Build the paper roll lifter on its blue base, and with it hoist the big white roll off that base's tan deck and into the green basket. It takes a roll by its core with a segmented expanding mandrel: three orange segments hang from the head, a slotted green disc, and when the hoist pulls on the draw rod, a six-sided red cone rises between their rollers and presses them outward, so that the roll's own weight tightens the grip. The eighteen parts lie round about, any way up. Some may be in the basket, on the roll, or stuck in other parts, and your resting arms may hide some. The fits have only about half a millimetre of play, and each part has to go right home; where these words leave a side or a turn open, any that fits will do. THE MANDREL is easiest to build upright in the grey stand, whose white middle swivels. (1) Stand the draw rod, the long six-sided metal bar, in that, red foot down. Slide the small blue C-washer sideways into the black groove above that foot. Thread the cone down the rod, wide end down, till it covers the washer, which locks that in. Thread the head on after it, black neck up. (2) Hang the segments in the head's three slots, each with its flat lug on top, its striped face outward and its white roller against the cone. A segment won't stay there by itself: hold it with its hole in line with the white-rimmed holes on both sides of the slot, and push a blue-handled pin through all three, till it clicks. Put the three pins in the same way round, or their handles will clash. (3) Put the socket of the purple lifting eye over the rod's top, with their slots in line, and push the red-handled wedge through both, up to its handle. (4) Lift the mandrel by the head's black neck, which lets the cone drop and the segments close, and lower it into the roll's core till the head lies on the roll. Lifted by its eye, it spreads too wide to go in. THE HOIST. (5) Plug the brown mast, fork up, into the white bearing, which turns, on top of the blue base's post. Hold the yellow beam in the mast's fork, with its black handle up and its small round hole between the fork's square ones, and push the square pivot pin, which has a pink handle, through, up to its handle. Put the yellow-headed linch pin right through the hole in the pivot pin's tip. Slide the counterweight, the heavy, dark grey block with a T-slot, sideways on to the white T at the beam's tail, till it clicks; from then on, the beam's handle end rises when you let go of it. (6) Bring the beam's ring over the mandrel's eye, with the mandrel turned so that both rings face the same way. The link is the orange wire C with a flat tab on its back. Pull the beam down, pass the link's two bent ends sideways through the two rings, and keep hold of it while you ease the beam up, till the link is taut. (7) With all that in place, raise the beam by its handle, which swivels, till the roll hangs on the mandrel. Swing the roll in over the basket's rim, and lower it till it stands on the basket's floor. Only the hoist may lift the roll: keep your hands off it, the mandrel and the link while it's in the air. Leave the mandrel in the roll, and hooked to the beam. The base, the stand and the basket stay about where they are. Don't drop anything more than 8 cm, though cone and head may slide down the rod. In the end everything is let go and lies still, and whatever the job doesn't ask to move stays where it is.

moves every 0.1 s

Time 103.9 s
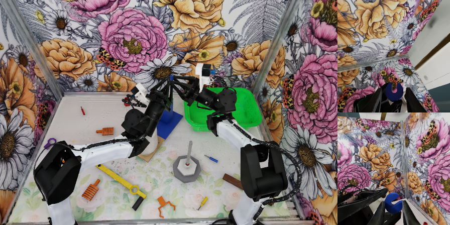C550 R507621384411466530528510595025 L506620383541454578475411461030

L500499499500500499465
L500499499500500499475
L500499499500500499476
L500499499500500499476
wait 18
R500500500500500500514
R500500500500500500512
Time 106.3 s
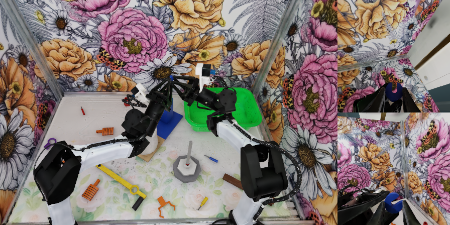C550 R507621384411467530528511595031 L506620383541454579474412461025

R500500500500500500510
R500498500
R500497500 L502503500
R500497500 L502503500
R505495492504499500500 L502503500
R509493487506497500500 L503503500
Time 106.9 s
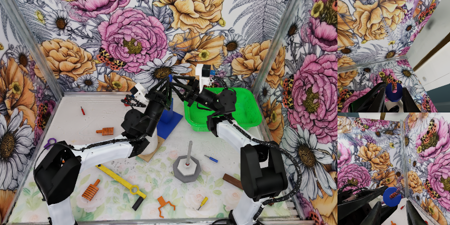C550 R508622384411467530528511595036 L505620383540453579473412460025

R509493485507497500500 L503503500
R511496487505498500500 L503503500
R511498489503499500500 L503503500
R512499490 L502503500
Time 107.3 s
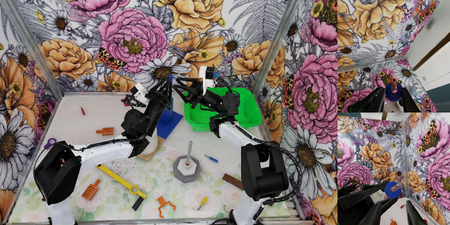C550 R511623383410467529527510596036 L506619383540452578473412460025

R511497491502500500500 L502503500
R508494490503500500500 L502503500
R506494491503500501500 L501503500
R506494491502500501500 L500502501
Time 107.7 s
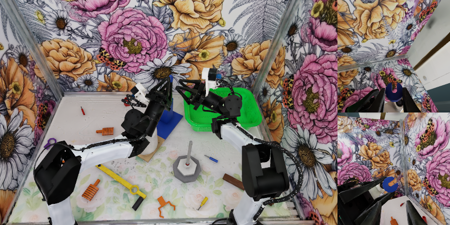C550 R513625383410467530528511595036 L506620383541453578474412461025

R508496493
R508496494501500500500
R506494493
R503493493
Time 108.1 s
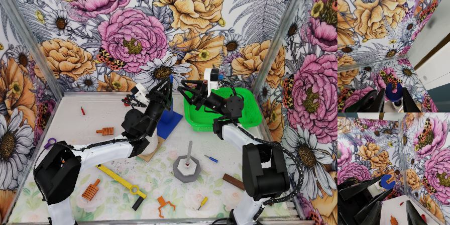C550 R515626384411467531528513595036 L506620383541453578474412461025

R501493492
R501493492503500500500
R502493492
R501493493
R501494495
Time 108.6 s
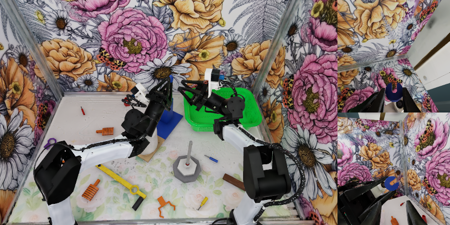C550 R515624382411467530528511595036 L506620383541453578474412461025

R501497498
hold
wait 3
R503500496495499499500 L497504501499498501490
R507500491489499498500 L493508502498495502490
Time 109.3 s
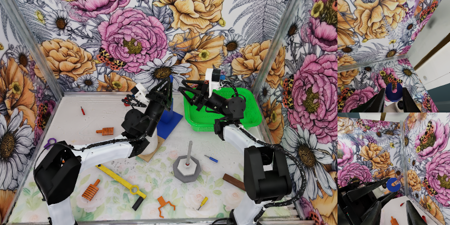C550 R516624381411467530528512595036 L506621383541454579474412461025

R511486491490501500500 L494512494499495506490
R512472493493503501500 L495512485500494510490
R509476500494503502500 L494505484502495509490
R497475508498501501500 L493501475504495511490
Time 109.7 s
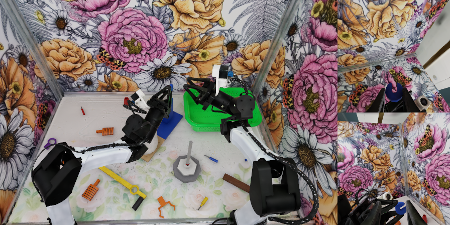C550 R519616377411468533530513594036 L506629381544461581484408464025

R487473513502499500500 L491504469505495514490
R486478514503498500500 L490505472505495513490
R488490516 L490509473505495514490
R491503518497499500500 L490513473505494516490
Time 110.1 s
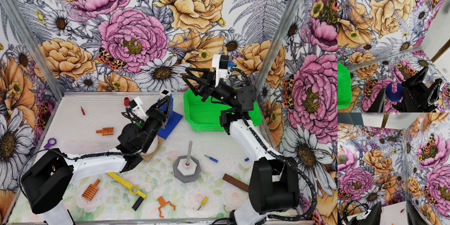C550 R517607377411466529528508596036 L505635373548467581499407463025

R492506518496500500500 L490514474505495515490
R493504514497500500500 L490514473506495516490
R494503511 L489516473507496518490
R495503510 L489514476506496516490
